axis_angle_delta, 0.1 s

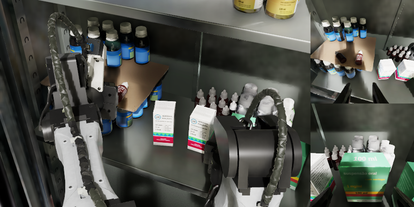R 400 -12 80, 100 4 -8, 4 -100 0, 93. L 283 267 234, 91 20 -37, 21 -98 0, 35. Camera -271 -94 709, 72 32 -62, 40 -92 0

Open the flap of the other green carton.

right position: 1.9 0.0 -0.9; rotation: -0.25 0.77 -0.59 0.4; gripper: 9.3
left position: 0.0 0.0 0.0; rotation: 0.14 0.93 -0.34 0.1; gripper: 3.5
